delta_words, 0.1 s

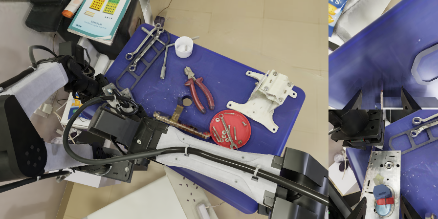R -174 553 162, -38 75 54, 85 6 52, 46. L -281 641 260, 14 99 10, 88 -17 44, 54. Camera 664, -10 95 30, 99 10 0

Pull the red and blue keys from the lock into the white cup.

R right 0 tipaway 0 close 33 L close 40
